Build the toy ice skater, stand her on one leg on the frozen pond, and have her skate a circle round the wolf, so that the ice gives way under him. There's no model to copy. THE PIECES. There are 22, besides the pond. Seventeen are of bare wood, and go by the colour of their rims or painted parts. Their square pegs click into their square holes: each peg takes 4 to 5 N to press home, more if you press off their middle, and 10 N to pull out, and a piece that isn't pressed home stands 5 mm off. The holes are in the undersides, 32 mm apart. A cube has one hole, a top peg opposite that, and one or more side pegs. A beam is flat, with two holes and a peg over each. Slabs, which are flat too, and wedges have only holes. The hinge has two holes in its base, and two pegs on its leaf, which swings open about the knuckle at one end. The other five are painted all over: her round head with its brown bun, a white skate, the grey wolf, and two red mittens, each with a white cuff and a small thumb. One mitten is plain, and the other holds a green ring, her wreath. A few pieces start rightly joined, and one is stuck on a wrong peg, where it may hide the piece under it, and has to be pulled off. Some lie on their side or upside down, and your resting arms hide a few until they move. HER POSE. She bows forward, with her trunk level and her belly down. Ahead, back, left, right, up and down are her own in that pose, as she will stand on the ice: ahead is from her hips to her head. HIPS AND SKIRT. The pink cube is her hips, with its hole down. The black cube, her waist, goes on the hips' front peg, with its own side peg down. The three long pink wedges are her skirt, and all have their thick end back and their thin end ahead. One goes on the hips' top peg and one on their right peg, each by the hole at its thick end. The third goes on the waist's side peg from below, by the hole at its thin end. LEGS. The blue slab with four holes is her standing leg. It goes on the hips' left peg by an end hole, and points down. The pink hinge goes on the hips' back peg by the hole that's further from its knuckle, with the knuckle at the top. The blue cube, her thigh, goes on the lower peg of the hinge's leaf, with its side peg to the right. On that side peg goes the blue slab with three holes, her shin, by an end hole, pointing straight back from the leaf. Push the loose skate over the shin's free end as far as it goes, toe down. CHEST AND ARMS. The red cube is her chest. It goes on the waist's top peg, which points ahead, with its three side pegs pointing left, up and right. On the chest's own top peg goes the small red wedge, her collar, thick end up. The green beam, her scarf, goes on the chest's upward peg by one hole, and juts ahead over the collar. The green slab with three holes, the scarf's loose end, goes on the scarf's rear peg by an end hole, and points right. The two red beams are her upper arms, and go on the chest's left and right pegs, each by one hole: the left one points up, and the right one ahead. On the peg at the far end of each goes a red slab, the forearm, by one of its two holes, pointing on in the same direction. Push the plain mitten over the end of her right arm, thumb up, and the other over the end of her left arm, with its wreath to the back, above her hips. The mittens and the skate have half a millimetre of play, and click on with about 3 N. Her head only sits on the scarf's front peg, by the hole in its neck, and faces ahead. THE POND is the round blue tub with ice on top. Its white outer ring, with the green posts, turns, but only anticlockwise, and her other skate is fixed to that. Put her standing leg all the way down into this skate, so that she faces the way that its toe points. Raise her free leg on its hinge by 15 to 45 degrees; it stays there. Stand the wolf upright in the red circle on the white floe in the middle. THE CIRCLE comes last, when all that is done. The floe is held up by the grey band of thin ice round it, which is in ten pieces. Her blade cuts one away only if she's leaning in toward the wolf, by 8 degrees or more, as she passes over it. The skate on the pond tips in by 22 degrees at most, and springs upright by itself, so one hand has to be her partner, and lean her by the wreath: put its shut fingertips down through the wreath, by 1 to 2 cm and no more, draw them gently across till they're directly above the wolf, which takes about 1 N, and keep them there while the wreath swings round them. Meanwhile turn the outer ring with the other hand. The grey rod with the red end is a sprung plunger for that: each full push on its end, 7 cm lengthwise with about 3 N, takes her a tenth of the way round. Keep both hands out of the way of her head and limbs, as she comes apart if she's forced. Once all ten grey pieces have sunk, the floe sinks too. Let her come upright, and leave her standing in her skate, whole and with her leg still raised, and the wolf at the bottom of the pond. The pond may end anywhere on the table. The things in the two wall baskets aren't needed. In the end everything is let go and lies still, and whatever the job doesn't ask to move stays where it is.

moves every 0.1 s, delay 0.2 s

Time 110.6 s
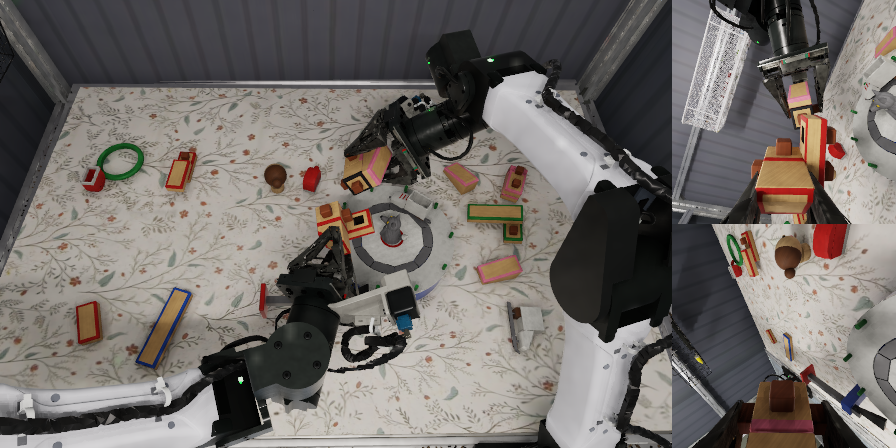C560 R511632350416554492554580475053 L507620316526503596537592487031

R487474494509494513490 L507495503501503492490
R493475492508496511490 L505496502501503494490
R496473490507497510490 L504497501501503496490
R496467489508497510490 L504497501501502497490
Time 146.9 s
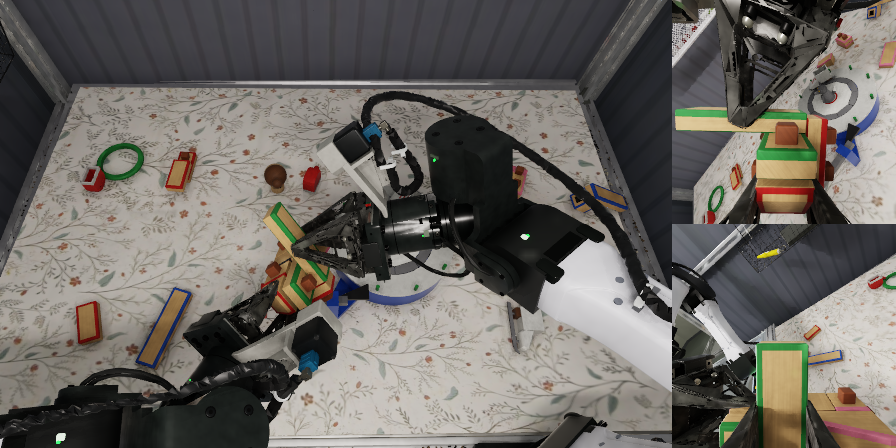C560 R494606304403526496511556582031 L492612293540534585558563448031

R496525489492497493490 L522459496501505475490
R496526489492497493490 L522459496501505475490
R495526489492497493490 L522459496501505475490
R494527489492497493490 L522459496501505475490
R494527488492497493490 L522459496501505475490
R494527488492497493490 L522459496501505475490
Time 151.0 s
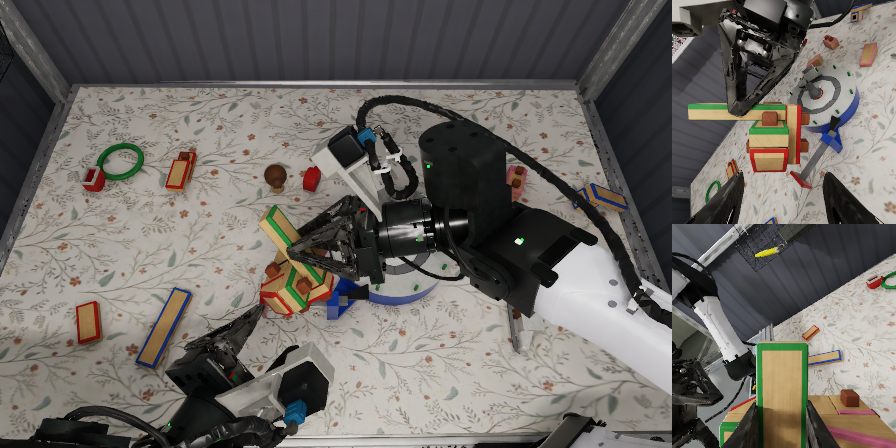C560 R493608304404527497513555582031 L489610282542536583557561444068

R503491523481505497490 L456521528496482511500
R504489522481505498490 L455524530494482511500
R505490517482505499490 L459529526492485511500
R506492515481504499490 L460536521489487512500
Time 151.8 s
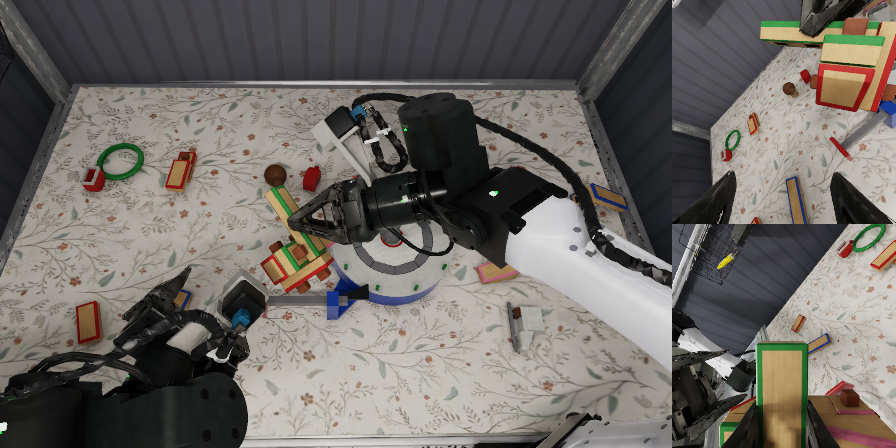C560 R493614317407537500530576557031 L467618297510548587570559460068

R506491513481504500490 L462538506485491508500
R507491513480504500490 L461538502484490507500
R507491513479504501490 L462538500483490505500
R507490512481504501490 L466536498484491504500
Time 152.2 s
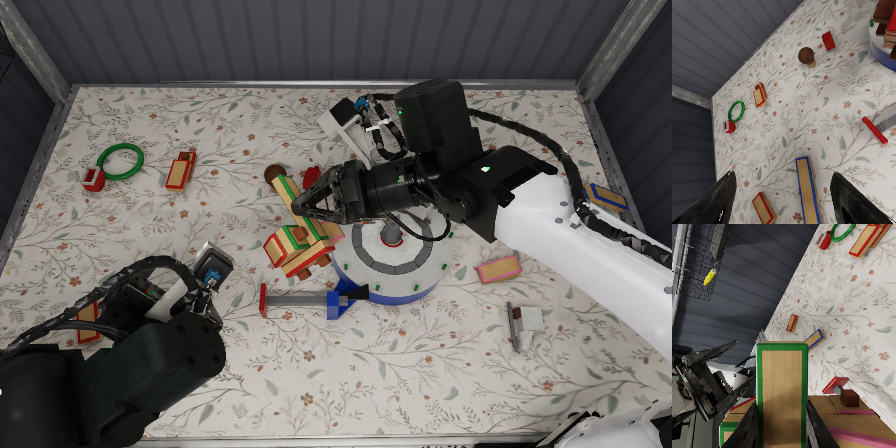C560 R494617322409541500537583542031 L456625302497557582575556465068

R508492512480504501490 L464538494483490502500
R508492511478504501490 L464538491483489500500
R508490510480504502490 L468535490484490500500
R509491511479504502490 L469536487483490498500
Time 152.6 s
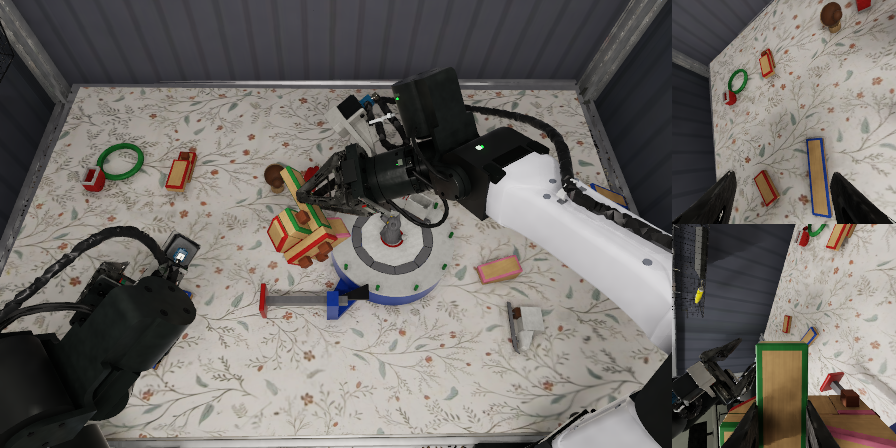C560 R495620328411545500544586525031 L444632304485565574581551471068

R509492511477505502490 L468538484483490496500
R507490509480504503490 L473535484484491496500
R509492509478505503490 L475535481484491494500
R510492510476506503490 L476536479484489492500
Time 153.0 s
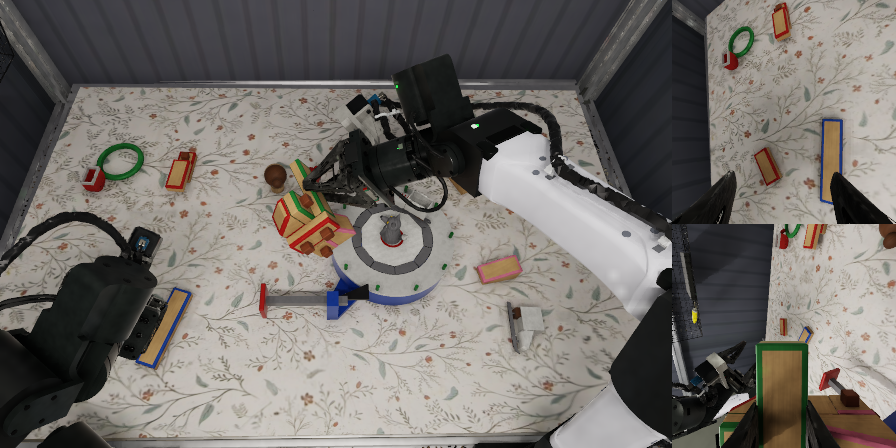C560 R497623334412548499548587507031 L432639303477573564588544481068

R508489508480504504490 L480533480486491493500
R509490508479505504490 L481534476486491491500
R510491507478505504490 L482535474487490488500
R509490507478505504490 L480538473488485485500
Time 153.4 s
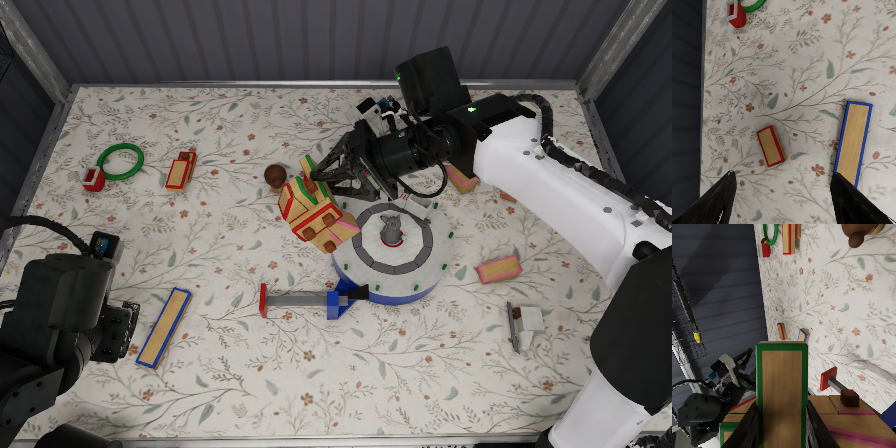C560 R500626338414551498551586490031 L424645300475579556593536490068

R509490506480505504490 L484539476488485483500
R506487501485503505490 L491535486491486481500
R504483496489500506490 L494532493493487481500
R502481495492499507490 L500526498495492484500
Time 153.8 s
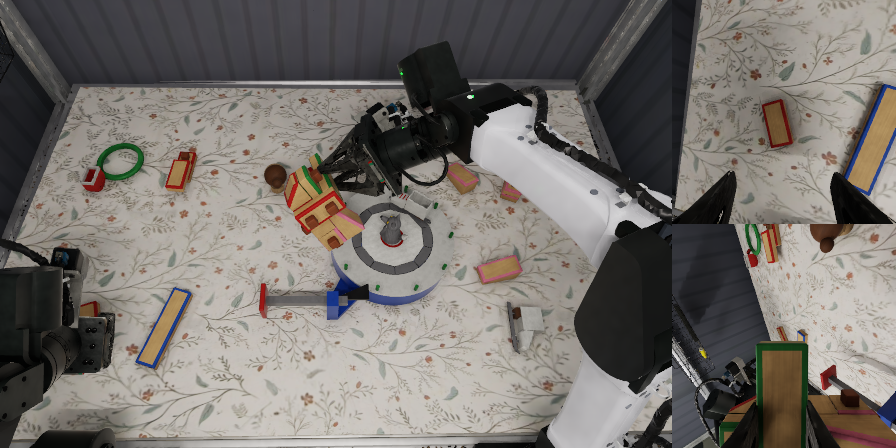C560 R502629342415553497552582474031 L414653294474585546597523511068

R502480496493499507490 L502522500496494486500
R502481496494499507490 L503519501497495487500
R502481496494499507490 L501519500497495488500
R502481497494499508490 L502520499496495489500
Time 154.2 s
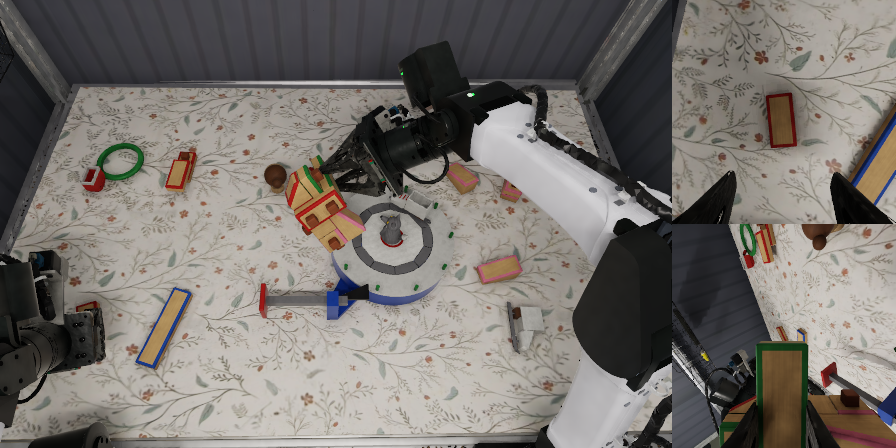C560 R502629341415553497552581472031 L411657295479588542597512522068

R502481497495498508490 L504518498496496490500
R501481497495498508490 L504517497497496490500
R502481497495498508490 L503517496497495490500
R502481497495498507490 L502517495497494490500
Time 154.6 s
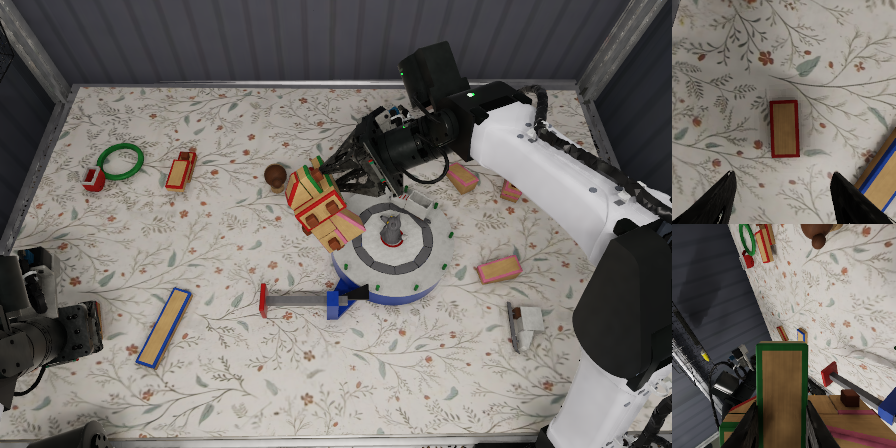C560 R502629341415553496552581471031 L409659297482589541596507526068

R502481497495498507490 L505516495496496491500
R502481497495499507490 L507514493496498492500
R502482497495499507490 L508513492496499493500
R502482497495499507490 L508513491496499494500
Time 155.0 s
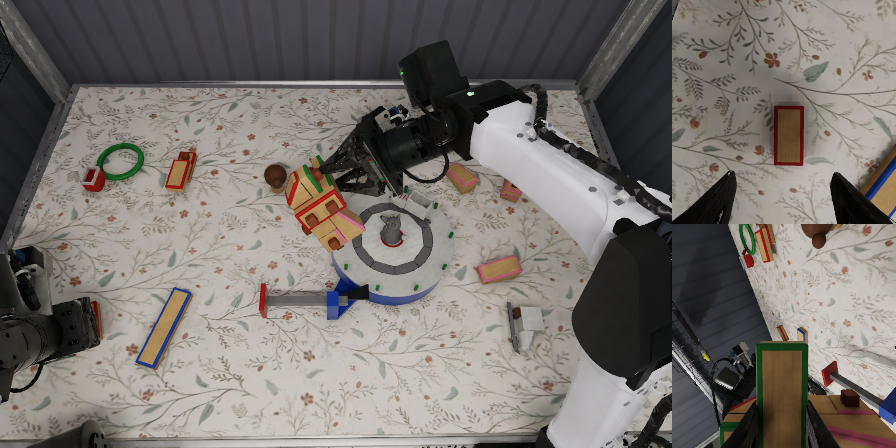C560 R502629341415553496552581471031 L408661298484590540595504530068

R502482497495498508490 L508512491496499494500
R502482497495498508490 L509512491496499494500
R502482497496498508490 L509512491496499494500
R502482497496499507490 L509512491496499494500
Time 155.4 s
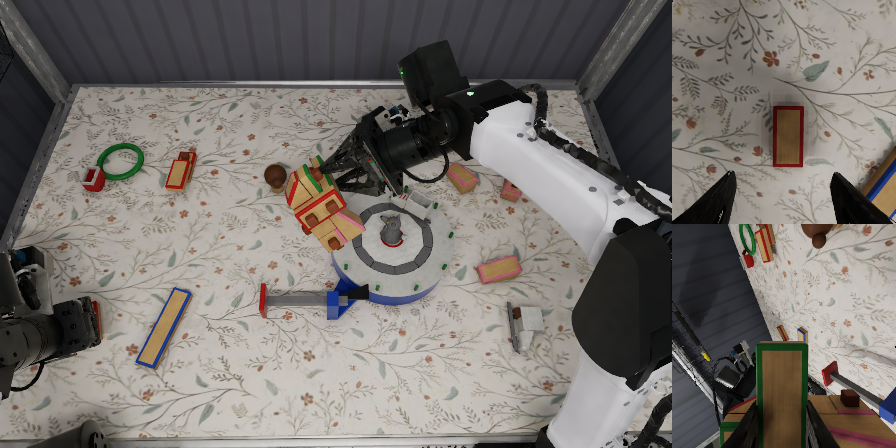C560 R502629341415553496551581471031 L408661298484590541595503531068

R502482497496499507490 L509512491495499494500
R502483497496499507490 L509512491495499494500
R502483497496499507490 L509512490495500494500
R502483497495499507490 L508512490495500494500
R502483497496499507490 L508512490495500494500
R502482497496499507490 L509512491495500495500
R502483497496498507490 L509512491495500495500
R502483497496498507490 L508512490495500495500
R502483497496498507490 L507512490495499495500
R502483497496499507490 L508512490495500495500
R502482497496499507490 L509512490495500495500
R502483497496499507490 L508512490495500495500
R501484496496498507490 L508512490495500495500
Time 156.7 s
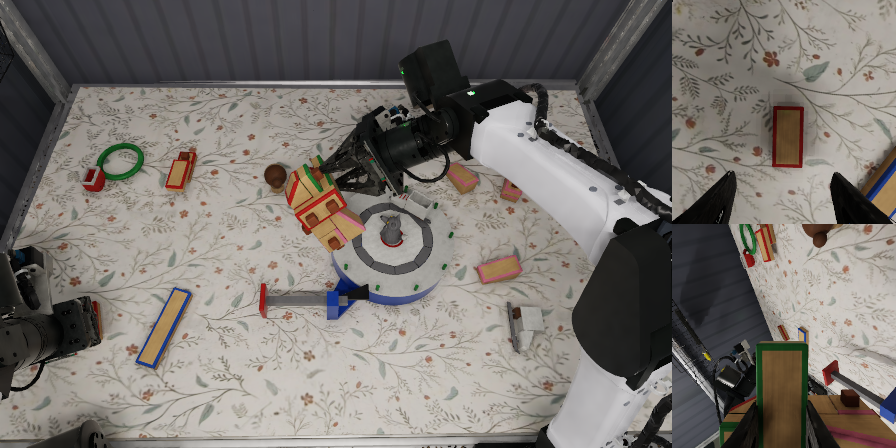C560 R502628341415552496551581471031 L408661298484590541595503531068

R501484496496498507490 L508512490495500495500
R501484496496498506490 L509512490495500495500
R501484496496498506490 L508512490495500495500
R501485497497498506490 L508510491496500495500
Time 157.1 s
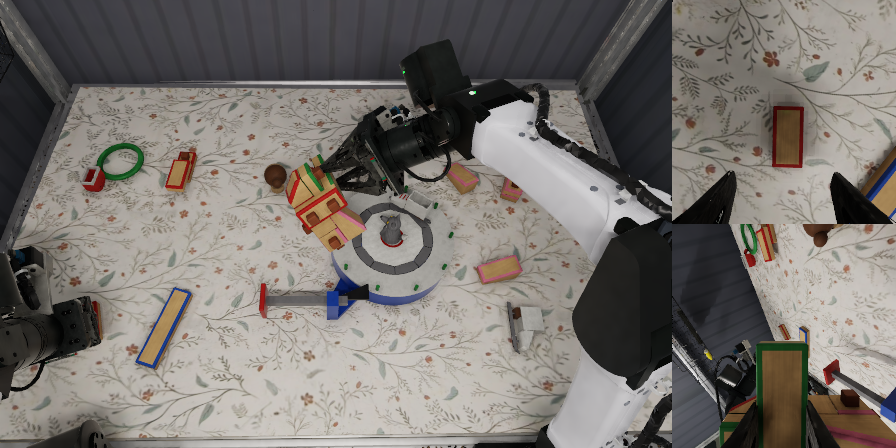C560 R502628341415552496551581470031 L408661298484590540595503531068

R501486497497499506490 L507509492496500495500
R500486497497498506490 L508509492496500495500
R500486497497498506490 L507509492496500495500
R500486497497498506490 L507509492496500496500
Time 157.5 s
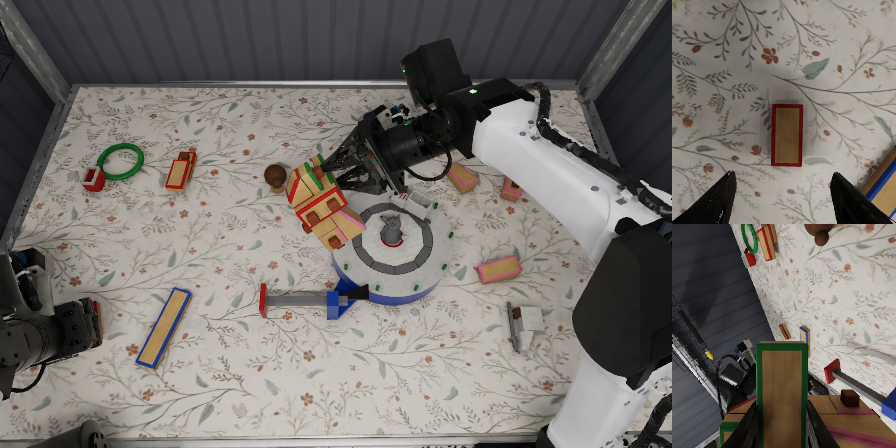C560 R502628341415552496551581470031 L408662298485590540595502531068

R501486497497499506490 L507509492496500496500
R501486497497499506490 L507509492496500496500
R500488497497499505490 L506509492496499496500
R500488497497499505490 L506509492496499496500
R500488497497499505490 L506508492496499496500
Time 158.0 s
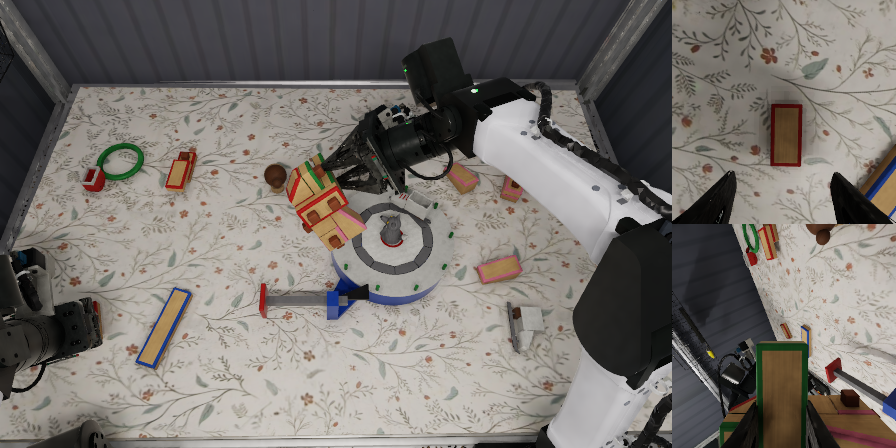C560 R502627341414551495550581470031 L408662298485590540595502531068

R500488497497499505490 L505507493496500496500
R500489497498499505490 L505507493496500496500
R500489497498499505490 L506507493496500496500
R500489497498499505490 L505506493496500497500
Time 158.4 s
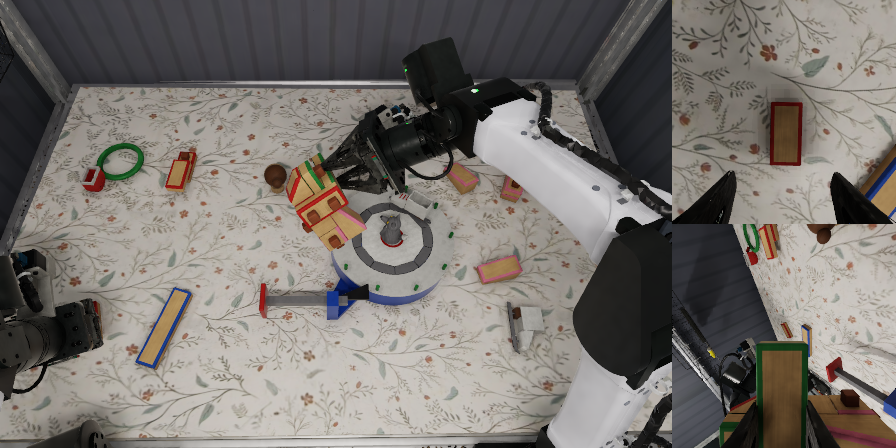C560 R502627341414551495550581470031 L409662298486591540595501531068

R500489497498499505490 L505506493496500497500
R500489497498499504490 L505506493496500497500
R500489497498499504490 L505506493496500497500
R500490498498499504490 L505506493496500497500
R500490498498499504490 L504506494497500497500
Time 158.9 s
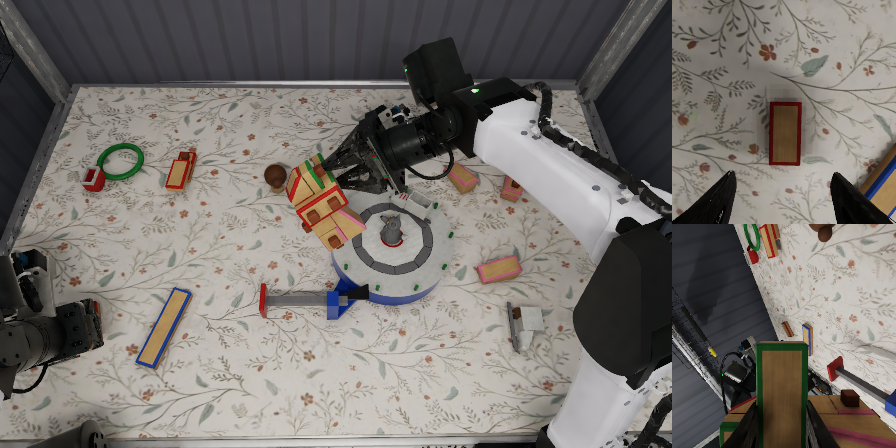C560 R502627341413550495549582469031 L409662297486591539595501531068

R500491498499499503490 L503504495498500498500
R500491498499499503490 L503503497
R500491498499499503490 L502502498
R500491498499499503490 L501502498
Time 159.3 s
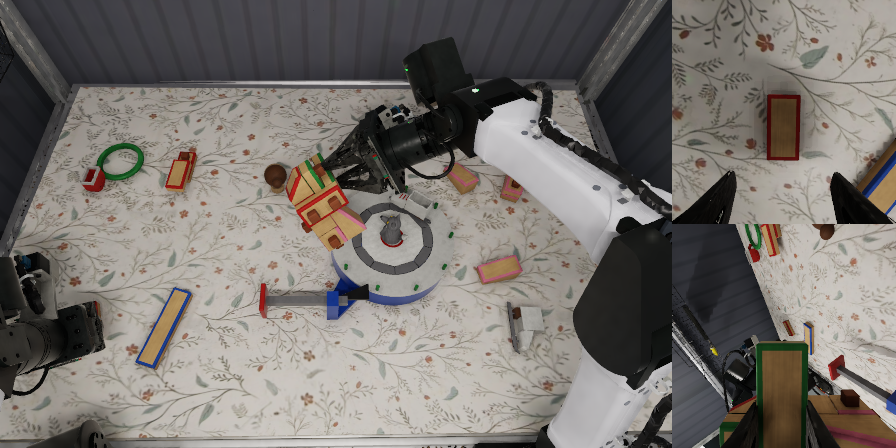C560 R502626341413549494548582469031 L410663296487592537595500531068

R500491498499499503490 L501501498
R500491498499499503490 L499509502
R500491498 L498516505
R500493499 L498515506
R501495499 L496513510
R501497499 L495510513504500501500
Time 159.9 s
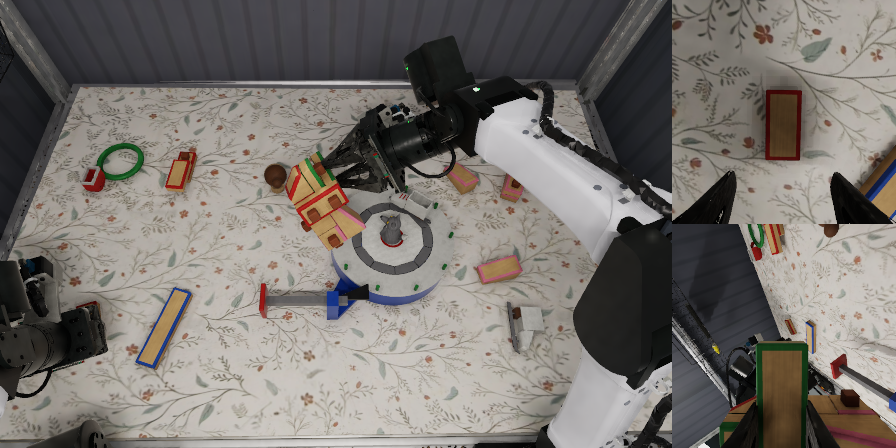C560 R502625341412547494547583469031 L410667295489593535595500531068

L495508514505500501500
L496505511504500501500
L496503511504500501500
L496504510504500501500
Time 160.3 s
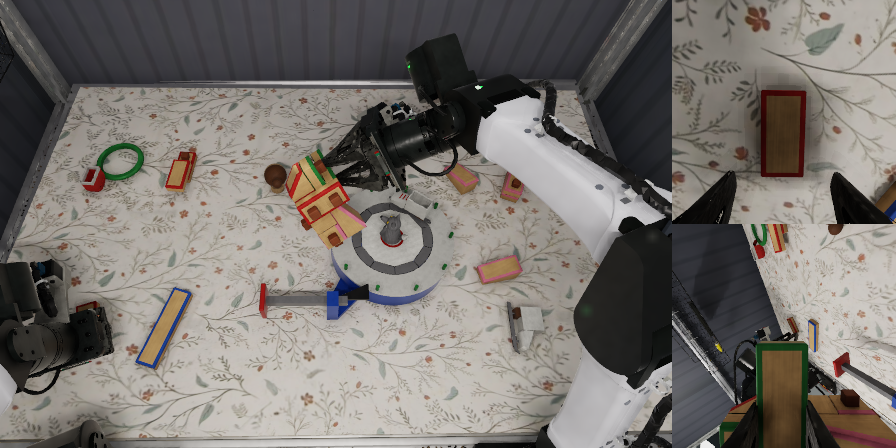C560 R502624341412547493546583469031 L410672297489593534595500531068

L497507509503500501500
L497507508
L496506509503500501500
L496503509503499501500
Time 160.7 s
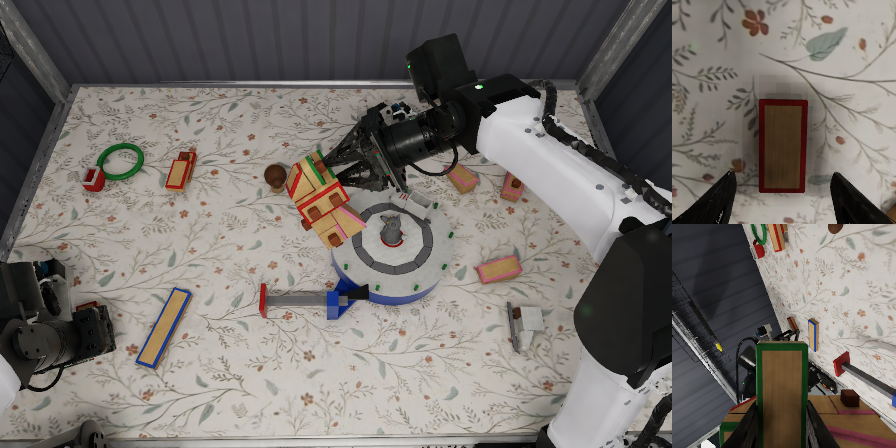C560 R502624341412547493547583469031 L409674298489593534595500531068

L497501507503500501500
L498499506503500501500
L498499505
L499499504
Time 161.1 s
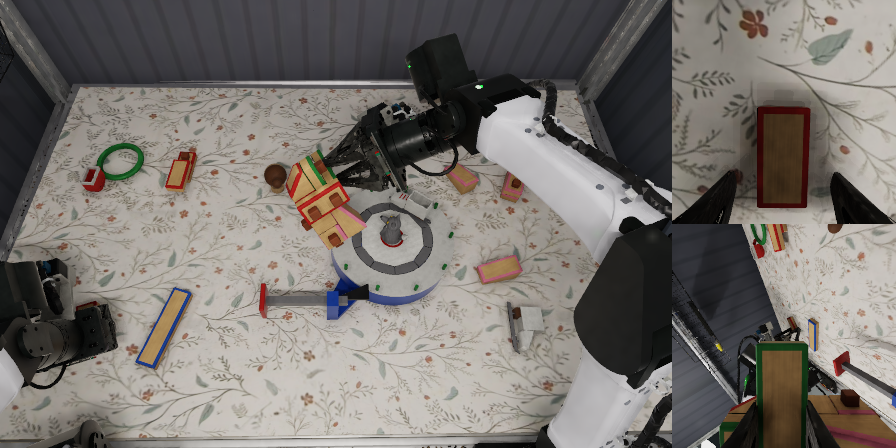C560 R502624341412547493547583469031 L409675299489593535595500531068

L498500503
L499500503
L499500503
L499499503
L499499503
L499499503
L499499503
L499499503
L499499503
L499499503
L499500503
L499500503
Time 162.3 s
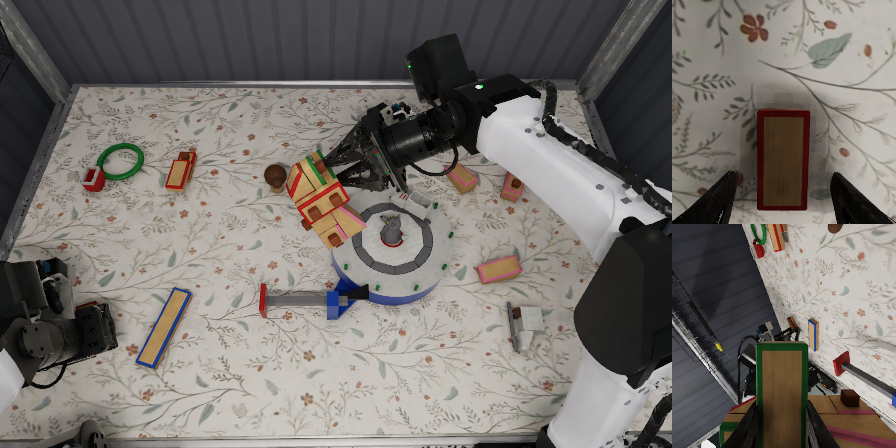C560 R502624341412547493547583469031 L409675299489593536595500531068

hold
hold
hold
hold
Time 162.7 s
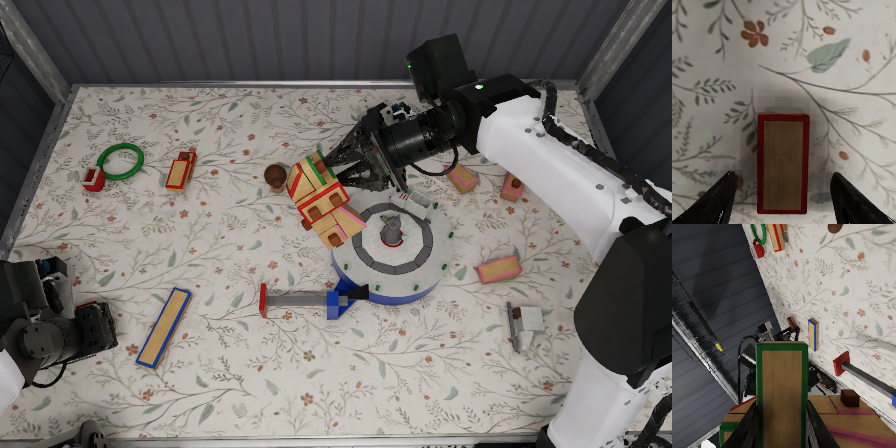C560 R502624341412547493547583469031 L408675300488592537595500531068

hold
L500500500500500500460
L500500500500500500460
L500500499500500500460
L500500499500500500470
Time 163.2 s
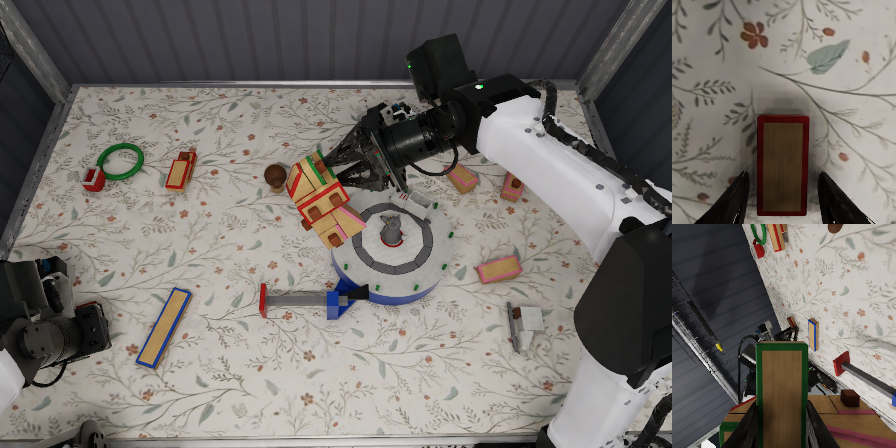C560 R502624341412547493547583469031 L408675300488592537595500531031

L500500499500500500471
L500500499500500500471
L500500499500500500471
L500488500
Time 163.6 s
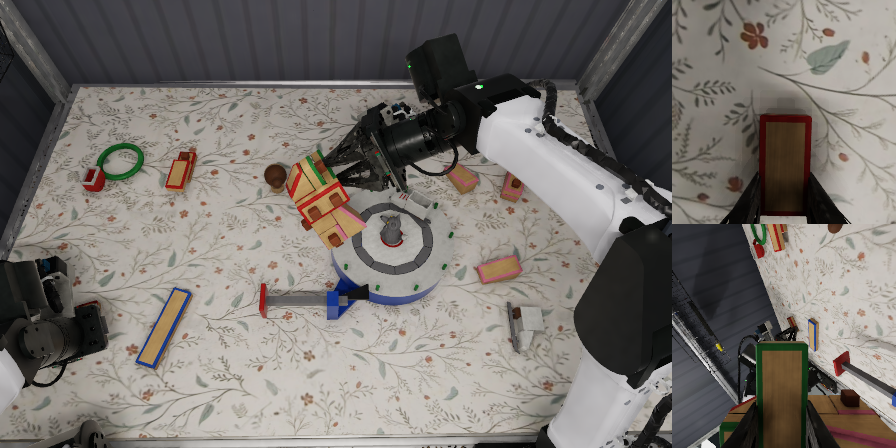C560 R502624341412547493547583469031 L408675300488592537595500531031

L499477502
L501457506500503503490
L501440513500506505490
L505441520500511510490
L509453522498515514490
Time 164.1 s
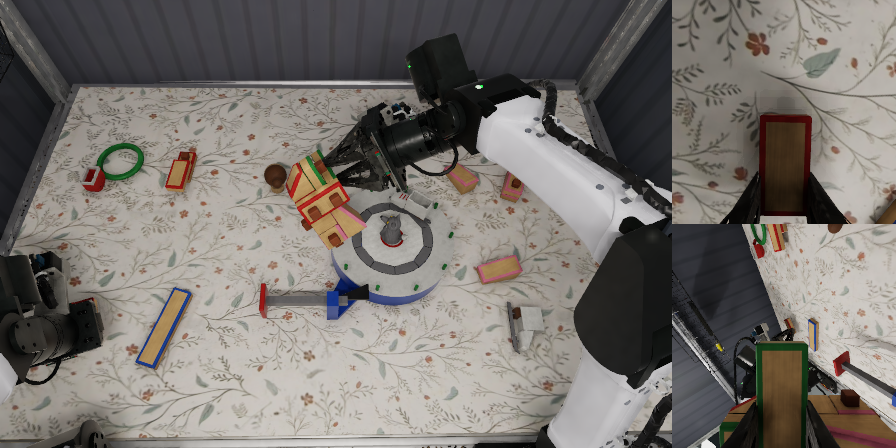C560 R502624341412547493547583469031 L409666303488591539596500529031

L513465522497517517490
L513468525497517519490
L514464530500517521490
L516459533503517522490
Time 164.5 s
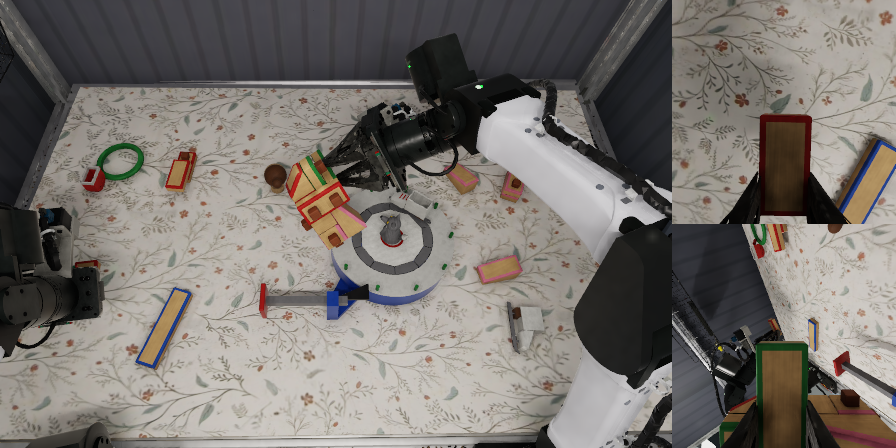C560 R502624341412547493547583469031 L415654311486590542599511510031

L520457533505517522490
L523456533507516521490
L528454532508516521490
L532453531509516521490
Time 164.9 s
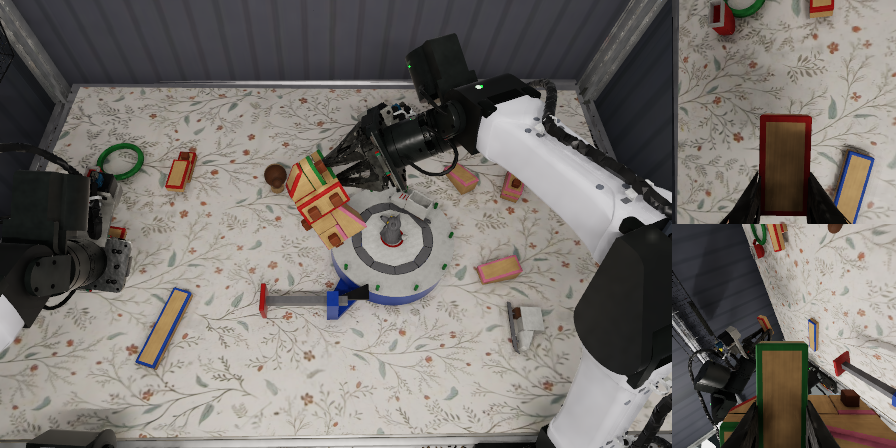C560 R502624341412547493547583469031 L425644322482585550596527489031

L537451528511515520490
L540450525512515520490
L544450520513514519490
L546449517514513518490
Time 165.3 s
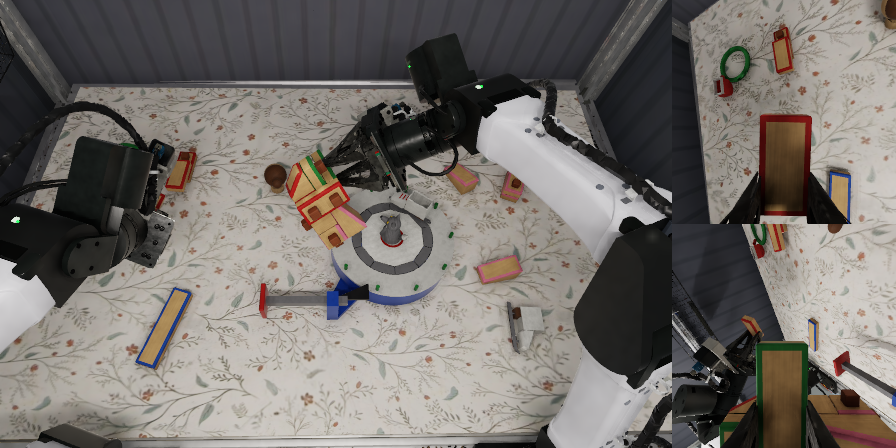C560 R502624341412547493547583469031 L441632330482577562586543471031

L547449512514512517490
L547449508515511516490
L541453504514509513490
L534458501513507511490
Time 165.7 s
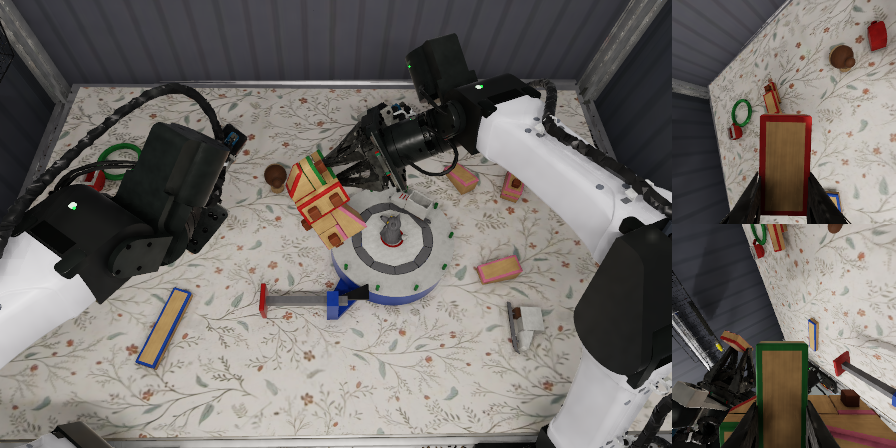C560 R502624341412547493547583469031 L461620333487567573572557461031

L529462499512505510490
L517470500510502508490
L520471498511502507490
L524471495511503507490
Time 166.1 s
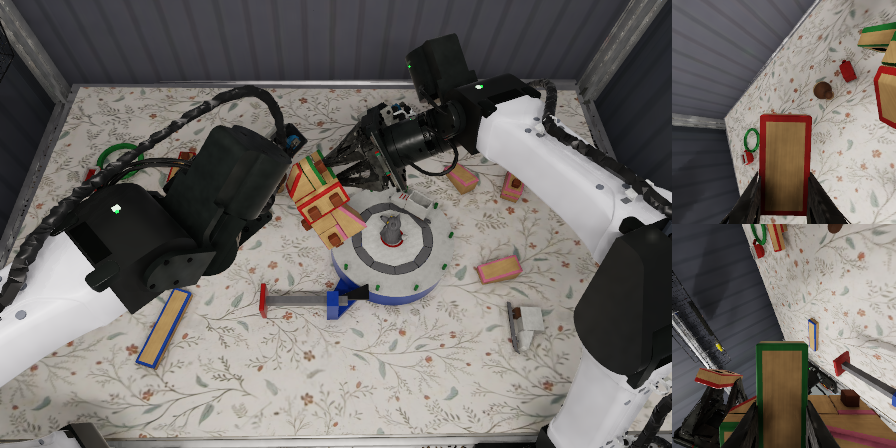C560 R502624341412547493547583469031 L474612332492559581563566458030

L532467494513504506490
L524470496511503504490
L523477495512502504490
L526481493513502503490
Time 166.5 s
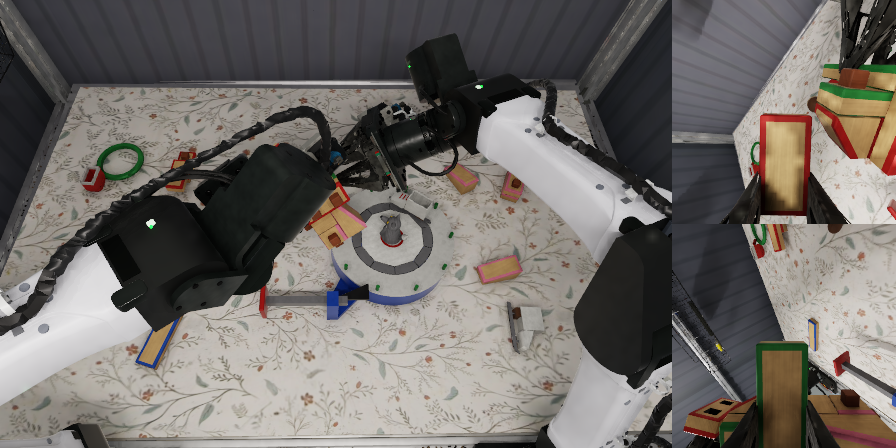C560 R502624341412547493547583469031 L485609328496554584555571457030

L535483490514504502490
L528485493512502502490
L524489492512501501490
L524493488512501501490
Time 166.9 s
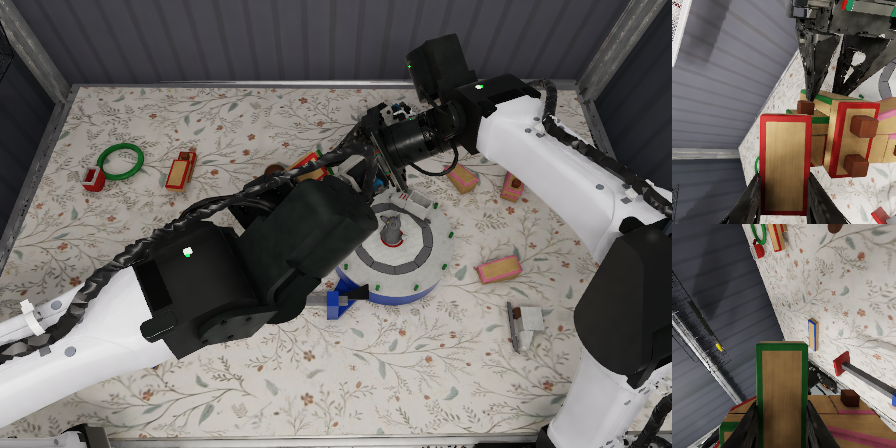C560 R502624341412547493546583469031 L495607324503547588550576458030

L528496484513502501490
L524497487511502502490
L519501494510501501490
L515501498510500500490
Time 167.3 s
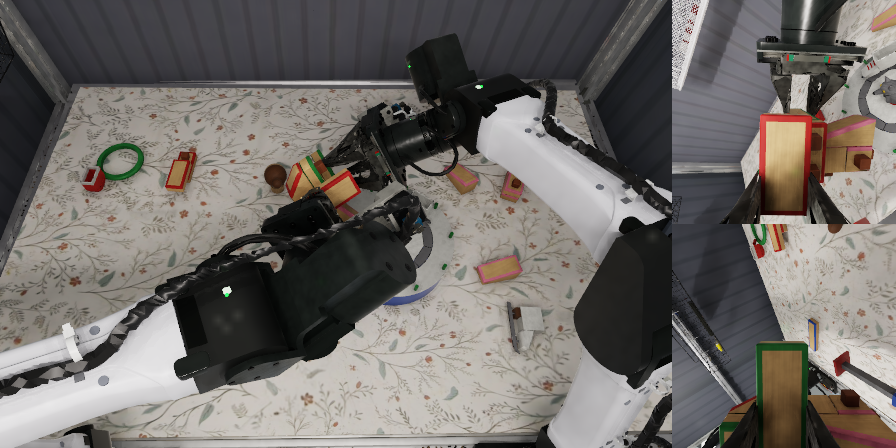C560 R502624341412547493546583469031 L504609318508541591546579460030

L513503499510500500490
L514502499510500500490
L510497500508499499490
L504493505507498498490
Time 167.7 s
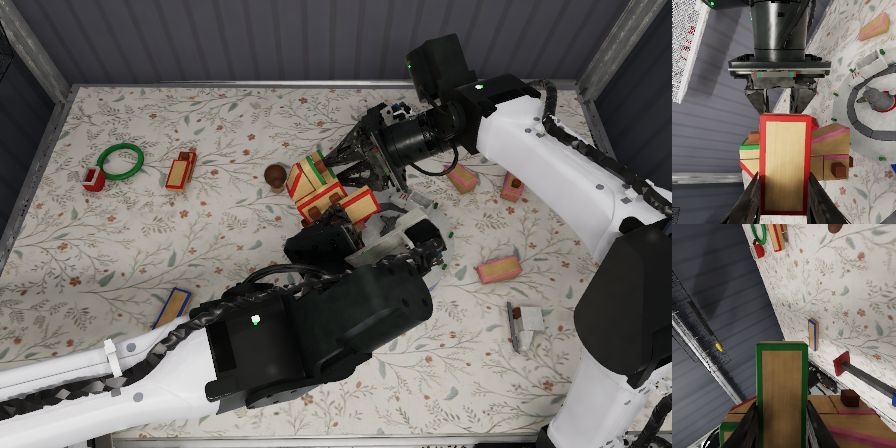C560 R502624341412547493546583469031 L508613316511537592543582462030

L499492508506497498490
L496495509505497499490
L495495510505497499490
L494495511504497499490
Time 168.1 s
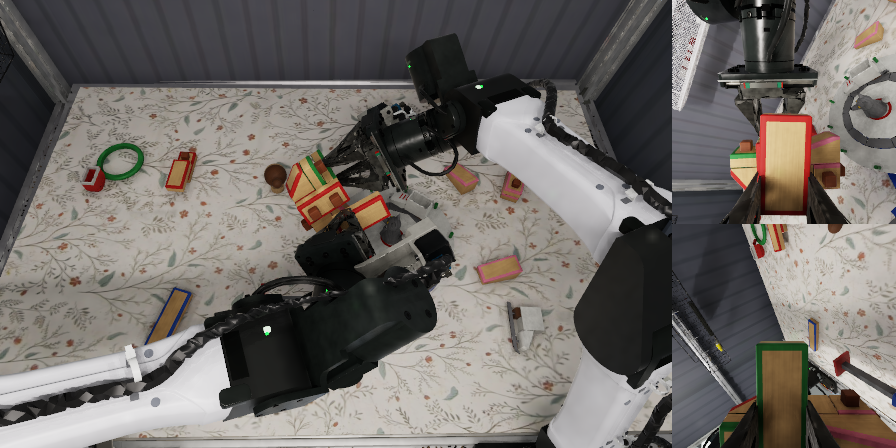C560 R502624341412547493546583469031 L510614317513534593543583463030

L495495511504497498490
L497494508503498498490
L499493505503498498490
L500493503503499498490
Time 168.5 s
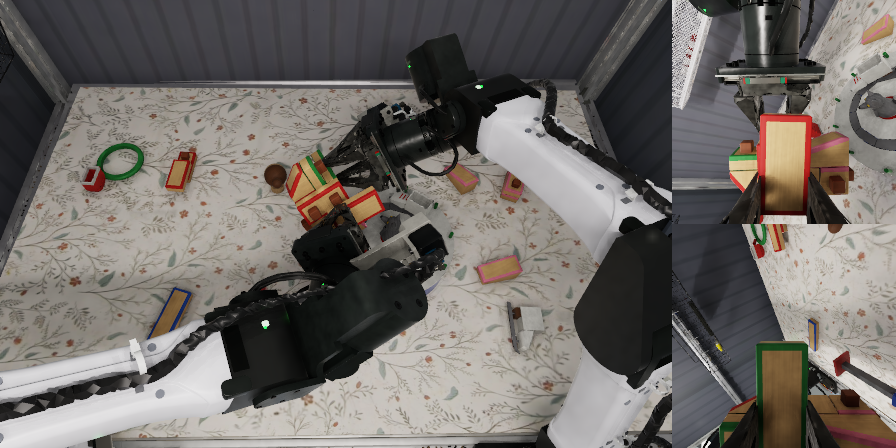C560 R502624341412547493546583469031 L508615320511533594543583466031

L500493502502499498490
L499494502502499498490
L499494502
L499494502502498498490
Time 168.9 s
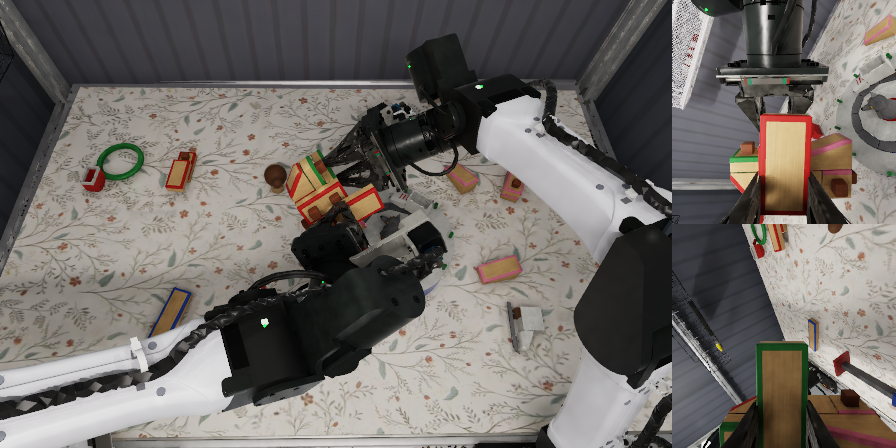C560 R502624341412547493546583469031 L508615320512532594543583466031

L499493502502498498490
L499493502502498498490
L499493502502498498490
L499493502502498498490
L499493502502498498490
L499493502502498498490
L499493502502498498490
L499494502
L499494502
L499495502
L499495501
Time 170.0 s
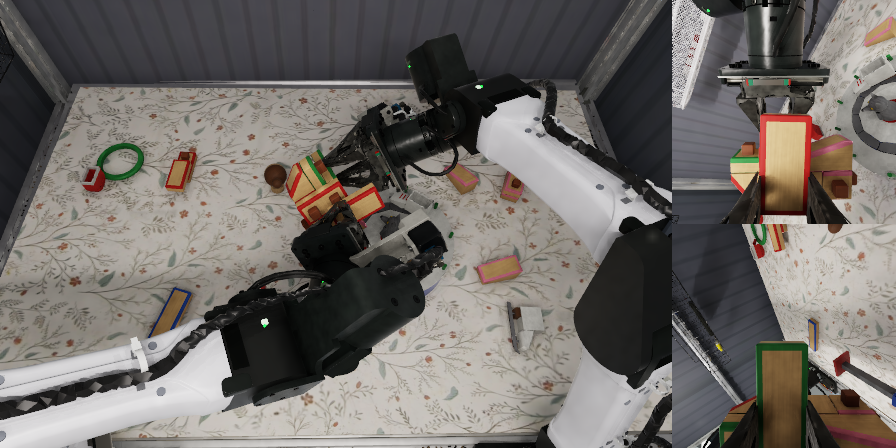C560 R502624341412547493546583469031 L508614320511532594544583466031

L499496501
L499496501
L499496501
L499496501
L499496501
L500496501
L500496501
L501497500
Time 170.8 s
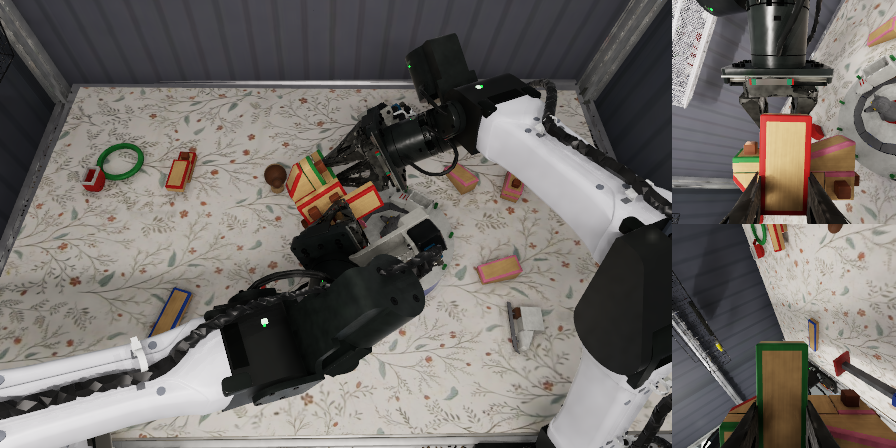C560 R502624341412547493546583469031 L508614320511531594544583467031

L501497500
L500497501
L500498502
L500499503
L500500504
L500501503500500499490
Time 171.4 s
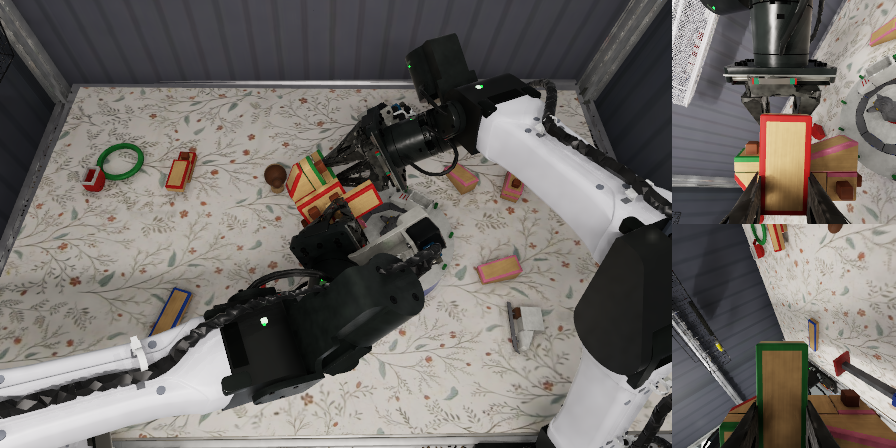C560 R502624341412547493546583469031 L508614321510531595545583468031

L500502503
L500503503
L500504503499500500490
L501505501
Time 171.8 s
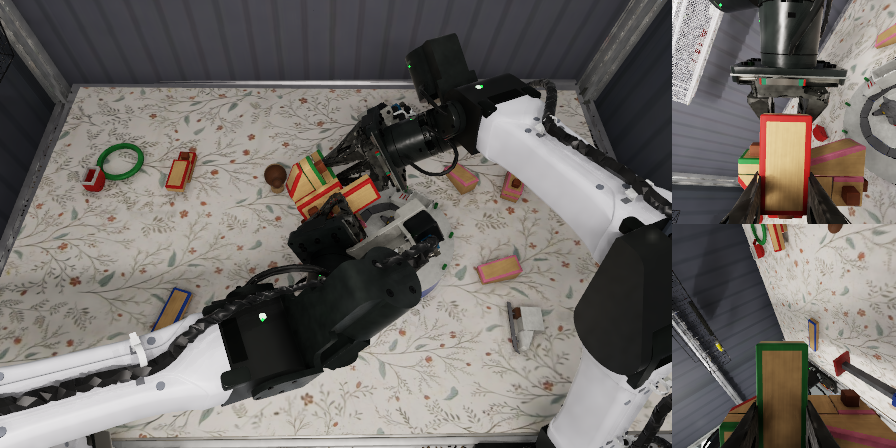C560 R502624341412547493546583469031 L507613322509530595547583469031

L502506500
L502506499
L502506499
L502506499
L502506500
L502506499
L502506499
L502506500
L502506500
L502505499
L502506499
L502506500
L502506500
L502506499
L502506499
L502506499
L502506500
L502506499
L502505499
L502505499
L502505499
L502505499
L502505499
L502505499
L502505499
L502504499
L501503499
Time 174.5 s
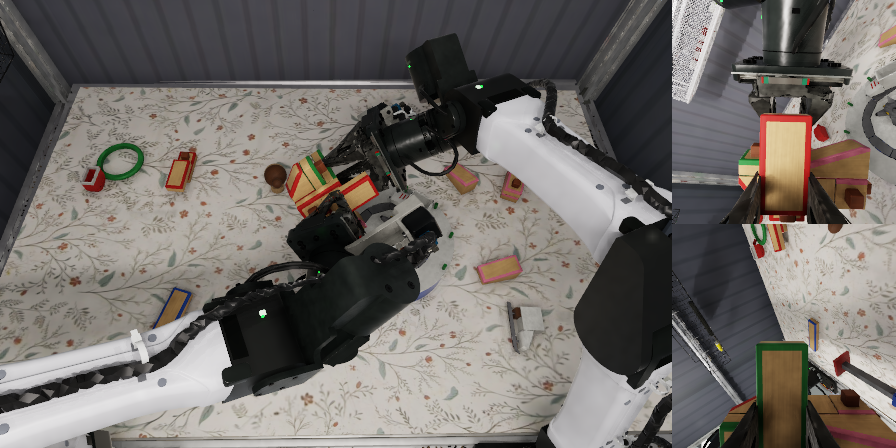C560 R502624341412547493546583469031 L507614323509530595547583470031

L501502499
L501502499
L501502499
L501502499
L501502499
L500502499
L500502499
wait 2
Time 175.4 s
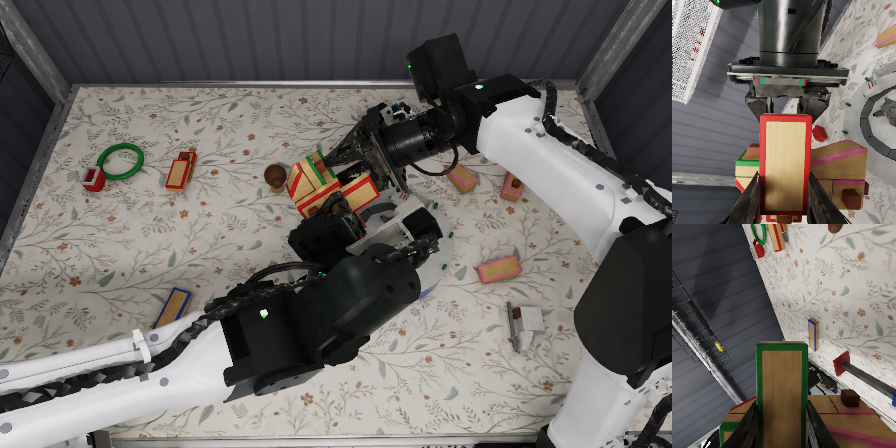C560 R502624341412547493546583469031 L507614323509530595547582469031

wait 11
L500500502
L499501503
L499502504
L499503505
L499500505
L500498504
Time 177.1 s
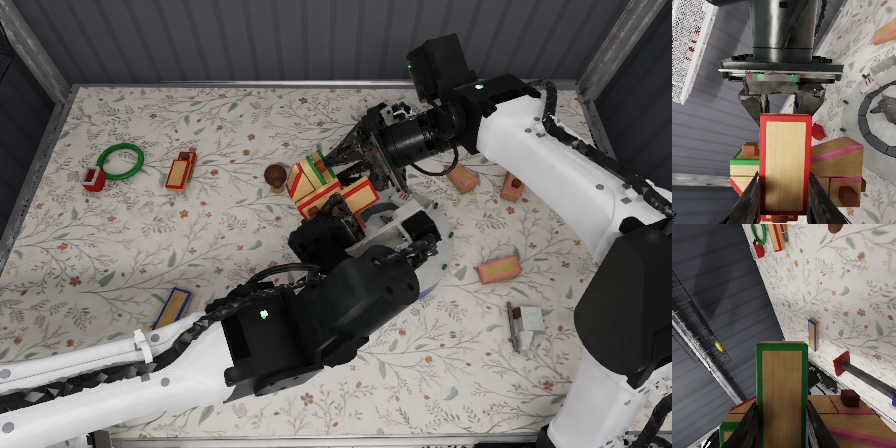C560 R502624341412547493546583469031 L507616323509532594546583468031

L500498504
L500498504
L500498504
L500498504
L500498504
L500498504
